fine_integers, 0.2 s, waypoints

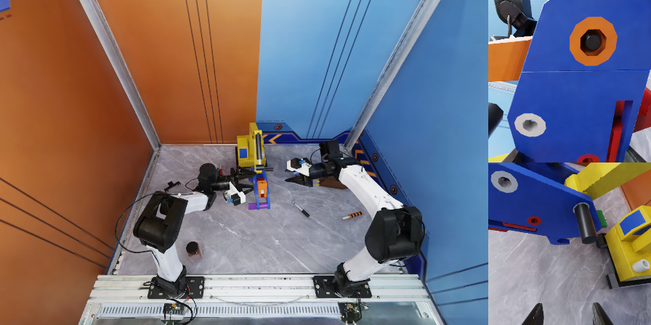R 361 -125 218, 23 81 -54, 95 -9 28, 40. L 334 16 218, 7 -100 1, -26 -3 -97, 71. Camera -128 55 874, 65 0 -76, 0 -100 0
36051,-12515,21841,-16619,-17701,-11835,3955,33398,1648,21836,3538,-20886,21318,7068

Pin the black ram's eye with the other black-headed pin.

34802,-17562,17648,-20180,-15584,-11385,3450,33399,1648,21832,3525,-20896,21325,2931
